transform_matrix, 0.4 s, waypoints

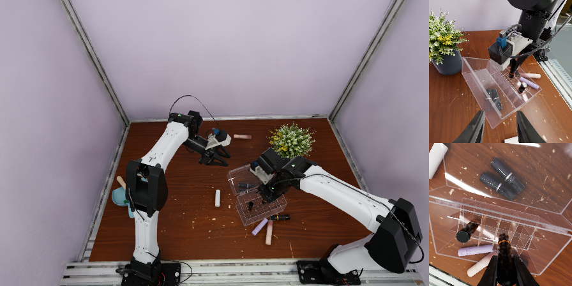R 239 -112 117, 18 14 -97, 57 -82 -1, 18. L 332 34 211, -28 -84 -45, -96 28 9, 37. Camera -115 67 868, 63 1 -78, -1 -100 -2
right matrix: 0.802 0.568 0.182 0.239 0.551 -0.823 0.142 -0.112 0.230 -0.014 -0.973 0.117; gripper: 0.018
left matrix: -0.052 -0.957 -0.284 0.332 -0.460 0.276 -0.844 0.034 0.887 0.086 -0.455 0.211; gripper: 0.037

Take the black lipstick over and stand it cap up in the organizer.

right matrix: 0.801 0.569 0.188 0.241 0.549 -0.822 0.149 -0.111 0.239 -0.016 -0.971 0.105; gripper: 0.000
left matrix: -0.052 -0.957 -0.284 0.332 -0.460 0.276 -0.844 0.034 0.886 0.087 -0.455 0.211; gripper: 0.038
